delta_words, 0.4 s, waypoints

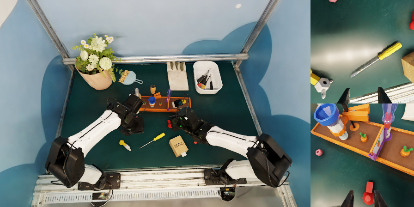R 99 832 386, -43 66 62, 89 19 41, 28. L -77 819 305, 27 96 3, 96 -28 2, 35. Camera 935, 1 87 49, 100 -1 0

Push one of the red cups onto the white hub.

R left 1 down 38 near 15 tipnear 4 cw 7 tipright 14 open 1 L left 89 down 35 near 30 tipnear 27 ccw 39 tipleft 3 open 1
